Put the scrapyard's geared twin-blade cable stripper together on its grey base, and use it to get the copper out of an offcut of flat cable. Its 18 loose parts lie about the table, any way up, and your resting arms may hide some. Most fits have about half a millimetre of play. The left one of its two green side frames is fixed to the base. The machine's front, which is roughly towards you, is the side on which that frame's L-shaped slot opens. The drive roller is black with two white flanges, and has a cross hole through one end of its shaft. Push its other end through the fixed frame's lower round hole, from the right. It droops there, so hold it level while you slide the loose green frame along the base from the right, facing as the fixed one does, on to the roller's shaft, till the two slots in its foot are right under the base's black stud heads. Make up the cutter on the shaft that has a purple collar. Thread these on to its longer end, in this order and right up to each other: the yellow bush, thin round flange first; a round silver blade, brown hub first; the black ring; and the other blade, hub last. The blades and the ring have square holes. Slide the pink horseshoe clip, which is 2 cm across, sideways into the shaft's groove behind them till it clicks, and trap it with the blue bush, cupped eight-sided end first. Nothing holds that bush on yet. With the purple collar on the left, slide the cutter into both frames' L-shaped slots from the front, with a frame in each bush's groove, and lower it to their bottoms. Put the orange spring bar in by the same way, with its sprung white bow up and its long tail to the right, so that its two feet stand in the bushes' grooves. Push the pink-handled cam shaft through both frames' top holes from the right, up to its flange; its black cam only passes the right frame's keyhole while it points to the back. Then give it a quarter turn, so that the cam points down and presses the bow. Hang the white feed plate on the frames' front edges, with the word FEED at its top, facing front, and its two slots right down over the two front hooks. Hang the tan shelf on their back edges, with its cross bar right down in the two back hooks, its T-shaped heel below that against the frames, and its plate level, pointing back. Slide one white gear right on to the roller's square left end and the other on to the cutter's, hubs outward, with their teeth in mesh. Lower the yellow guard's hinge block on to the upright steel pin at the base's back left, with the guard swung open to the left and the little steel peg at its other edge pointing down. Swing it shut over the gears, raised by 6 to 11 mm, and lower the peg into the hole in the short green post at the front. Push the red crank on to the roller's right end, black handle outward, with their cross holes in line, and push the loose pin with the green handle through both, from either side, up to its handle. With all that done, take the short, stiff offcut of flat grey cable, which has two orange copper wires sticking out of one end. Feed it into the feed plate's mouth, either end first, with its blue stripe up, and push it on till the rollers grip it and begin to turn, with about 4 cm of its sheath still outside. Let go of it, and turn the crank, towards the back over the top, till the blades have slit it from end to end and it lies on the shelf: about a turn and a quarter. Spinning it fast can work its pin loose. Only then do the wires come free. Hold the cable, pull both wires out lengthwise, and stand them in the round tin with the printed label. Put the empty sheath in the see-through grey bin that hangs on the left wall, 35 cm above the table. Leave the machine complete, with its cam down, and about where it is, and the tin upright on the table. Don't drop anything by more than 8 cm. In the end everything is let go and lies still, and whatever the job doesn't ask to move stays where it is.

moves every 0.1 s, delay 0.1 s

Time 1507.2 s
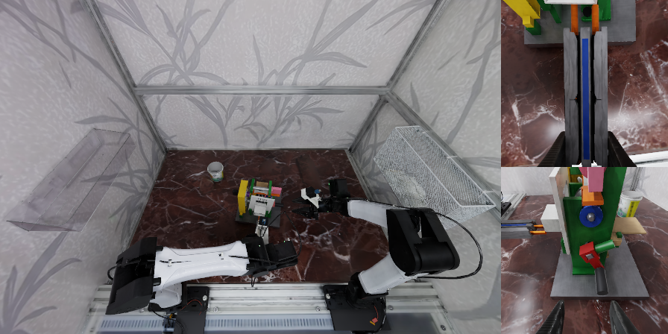C551 R550676335407534514515501599044 L512676292503589545598505483036

L490501478497500503490
L489501478497499503490
L488500479496498502490
L486500479496498503490
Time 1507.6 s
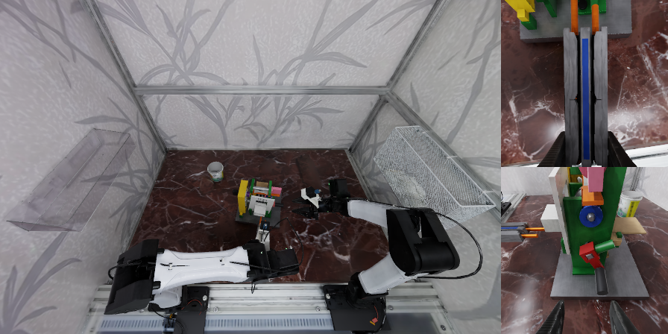C551 R550676335407534514515501599044 L513677289504589545598505482036

L485500482496498503490
L486499481496499503490
L485499481496499503490
L485498482496499503490
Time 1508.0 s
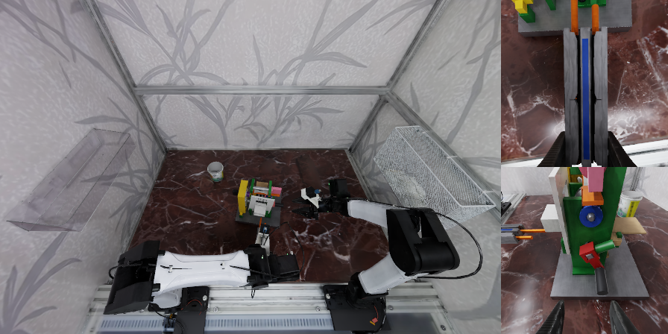C551 R550676335407534514515501599044 L513678286503589545598505482036

L485497485497499503490
L486497487497498503490
L486497488497498503490
L486497488496499503490
